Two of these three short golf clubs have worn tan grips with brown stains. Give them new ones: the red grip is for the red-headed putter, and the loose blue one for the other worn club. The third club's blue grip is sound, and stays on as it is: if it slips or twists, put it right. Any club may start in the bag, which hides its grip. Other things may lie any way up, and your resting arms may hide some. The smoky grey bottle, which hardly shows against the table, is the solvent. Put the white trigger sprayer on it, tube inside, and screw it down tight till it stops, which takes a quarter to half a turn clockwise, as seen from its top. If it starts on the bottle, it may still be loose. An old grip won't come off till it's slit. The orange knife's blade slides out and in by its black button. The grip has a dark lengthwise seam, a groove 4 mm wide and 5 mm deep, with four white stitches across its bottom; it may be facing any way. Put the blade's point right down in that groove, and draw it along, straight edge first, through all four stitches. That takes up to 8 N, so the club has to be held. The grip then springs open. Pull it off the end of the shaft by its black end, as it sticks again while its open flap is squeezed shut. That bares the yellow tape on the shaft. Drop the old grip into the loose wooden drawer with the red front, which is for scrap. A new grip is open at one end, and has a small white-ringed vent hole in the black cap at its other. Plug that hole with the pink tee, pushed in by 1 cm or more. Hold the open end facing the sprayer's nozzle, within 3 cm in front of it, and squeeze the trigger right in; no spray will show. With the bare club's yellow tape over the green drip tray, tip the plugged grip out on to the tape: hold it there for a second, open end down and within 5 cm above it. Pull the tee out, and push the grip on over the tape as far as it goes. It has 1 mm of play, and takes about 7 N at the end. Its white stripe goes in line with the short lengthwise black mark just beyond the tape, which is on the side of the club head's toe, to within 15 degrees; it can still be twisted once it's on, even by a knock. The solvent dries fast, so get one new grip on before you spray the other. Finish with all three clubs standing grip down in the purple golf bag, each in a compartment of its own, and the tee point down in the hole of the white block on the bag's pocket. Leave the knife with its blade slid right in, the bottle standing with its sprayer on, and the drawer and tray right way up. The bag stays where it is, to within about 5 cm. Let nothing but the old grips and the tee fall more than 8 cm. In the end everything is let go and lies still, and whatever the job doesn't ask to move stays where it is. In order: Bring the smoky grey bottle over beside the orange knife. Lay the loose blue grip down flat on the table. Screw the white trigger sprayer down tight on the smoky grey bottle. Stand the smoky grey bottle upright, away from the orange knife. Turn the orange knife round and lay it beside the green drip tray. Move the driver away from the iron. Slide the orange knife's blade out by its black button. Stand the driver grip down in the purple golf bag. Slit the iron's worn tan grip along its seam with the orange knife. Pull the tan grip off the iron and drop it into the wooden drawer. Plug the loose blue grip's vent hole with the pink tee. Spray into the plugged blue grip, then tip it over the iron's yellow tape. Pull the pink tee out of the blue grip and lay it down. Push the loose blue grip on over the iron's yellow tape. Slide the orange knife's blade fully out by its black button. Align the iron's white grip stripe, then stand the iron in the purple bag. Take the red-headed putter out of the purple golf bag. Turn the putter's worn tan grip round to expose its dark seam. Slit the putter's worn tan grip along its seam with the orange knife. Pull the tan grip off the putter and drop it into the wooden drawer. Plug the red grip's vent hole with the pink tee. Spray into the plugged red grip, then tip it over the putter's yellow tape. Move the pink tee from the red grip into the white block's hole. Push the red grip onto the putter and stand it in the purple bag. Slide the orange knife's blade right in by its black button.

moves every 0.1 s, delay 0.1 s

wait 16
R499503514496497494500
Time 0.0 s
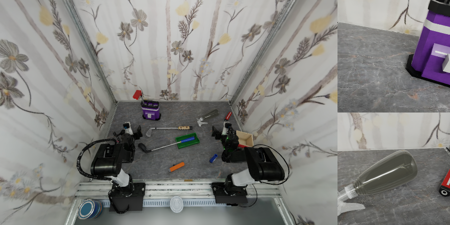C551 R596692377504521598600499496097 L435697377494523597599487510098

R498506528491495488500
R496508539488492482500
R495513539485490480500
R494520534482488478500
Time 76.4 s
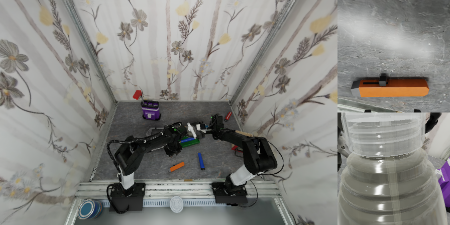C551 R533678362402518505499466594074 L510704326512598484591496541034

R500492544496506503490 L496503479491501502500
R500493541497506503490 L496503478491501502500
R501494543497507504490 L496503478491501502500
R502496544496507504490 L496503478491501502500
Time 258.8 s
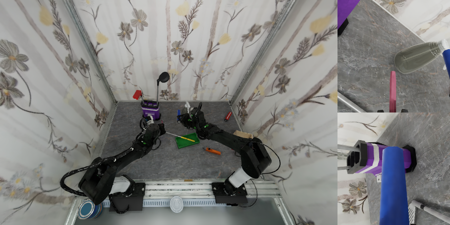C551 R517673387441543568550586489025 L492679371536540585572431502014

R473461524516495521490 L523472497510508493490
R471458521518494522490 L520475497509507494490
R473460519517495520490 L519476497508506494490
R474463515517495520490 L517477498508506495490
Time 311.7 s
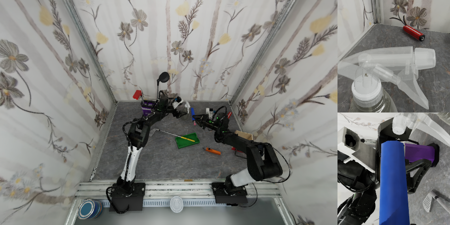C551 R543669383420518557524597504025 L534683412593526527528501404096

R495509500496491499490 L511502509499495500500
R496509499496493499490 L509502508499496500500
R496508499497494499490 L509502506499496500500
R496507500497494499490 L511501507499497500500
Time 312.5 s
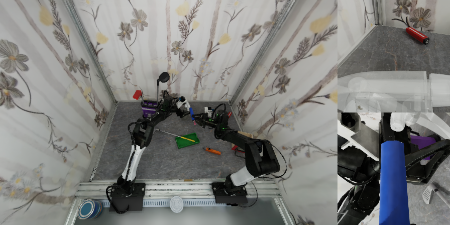C551 R542670383416519550524597503025 L539685415592526529530501405096

R497507501497495499490 L504502503
R498507501497496499490 L502501503
R498506500498496499490 L502500503
R498507500498497499490 L502500502
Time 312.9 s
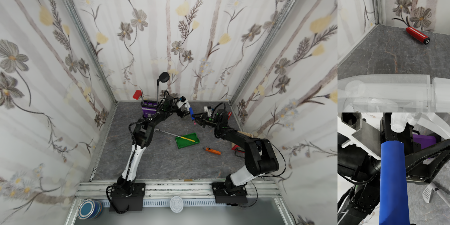C551 R542670384415519549524597503025 L540685415592527529530501405096

R497507500498497499490 L502500502
R497507500498497499490 L502500502
R497507500498497499490 L502500502
R497507500498497499490 L502500502
R497507500498497499490 L502500502
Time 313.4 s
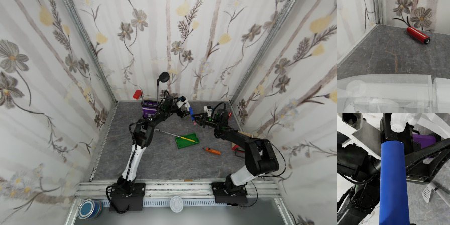C551 R542670384415519549524597503025 L540685415592527530531500405096

R497507500498497499490 L502500502
R498506500498497499490
R498503499
R499501499
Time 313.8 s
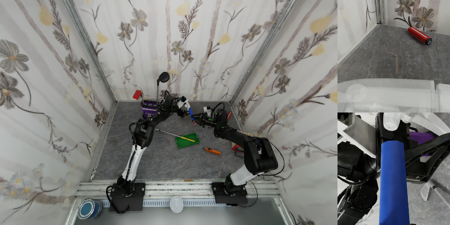C551 R541672384414521547524597502025 L540685416591527531532500405096

hold
hold
L500500500500500500480
L500500500500500500480
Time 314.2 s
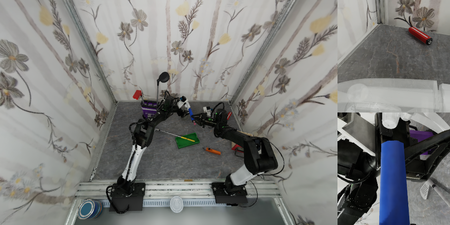C551 R541672384414521546524597502025 L540685416591527531532500405088

L500500500500500500489
hold
hold
hold
L500500501500500500471
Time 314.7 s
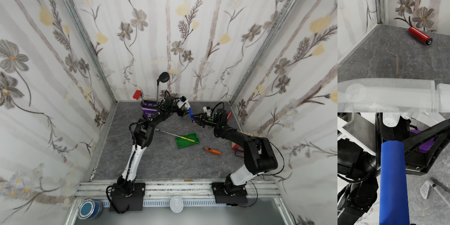C551 R541672384414521546524597502025 L540685416591527531532500405077

L499500502500500500471
L499501502500500500484
L499501502500500500493
L499500503500500500493
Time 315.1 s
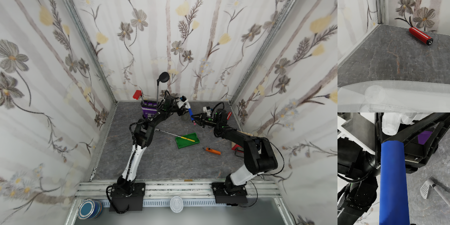C551 R541672384414521546524597502025 L540685416591527531532500405056

L498500504500500500493
L498500503
L498500502
L498500501
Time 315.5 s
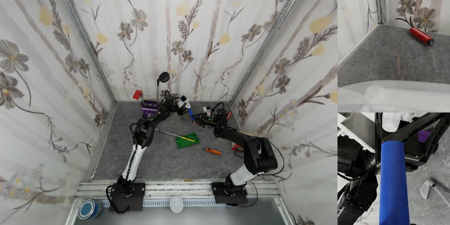C551 R541672384414521546524597502025 L541685417591527531532500405056

L498500501
L498500501
L498500501
L498500501
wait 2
L500501498500501500540
L500500497500501500540
L500500495500501500525
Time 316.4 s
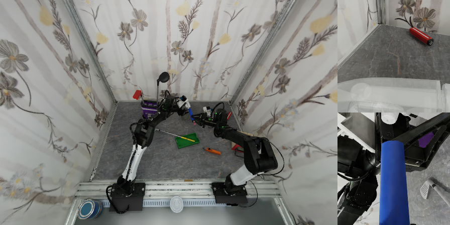C551 R541672384414521546524597502025 L541685417591527531532500405094

L500501494
L500501493
L499500492
R502500486 L485492490
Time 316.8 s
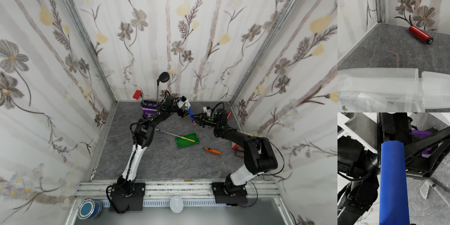C551 R541672384414521546524597502025 L540687416591528530532499405096

R504500472 L473483487
R505501464 L469474485503501499500
R502505460499499499490 L470461490507501497500
R499512461498498499490 L475457493509501497500
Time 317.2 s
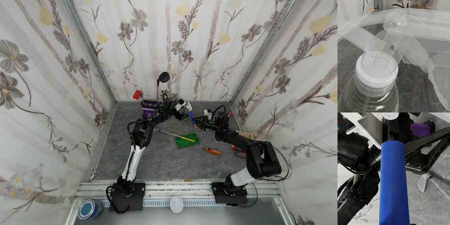C551 R543673376414521546525597501025 L534690413590532530533494406096

R497521462495498499490 L482463491508502497500
R496528461493497498490 L490472491507503498500
R494528462494497498490 L494477492506503498500
R494527461494496498490 L496479494506502498500
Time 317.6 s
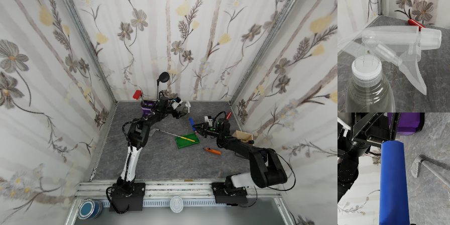C551 R542681365413526542526596495025 L530686412591530530533496406096

R497518472496498499490 L496479494505502498500
R498517472497498499490 L495479495505501498500
R498519469496497499490 L495478495506501498500
R497524464495497498490 L495478495506501498500
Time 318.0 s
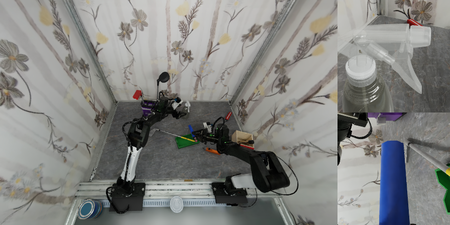C551 R542688356412530538528595489025 L530686412591530530533496406096

R497520469491497497490 L495478495506501498500
R497515475488497496490 L496476496506501498500
R498508482483498495490 L496476496506501498500
R499504486479499494490 L496476496506501498500
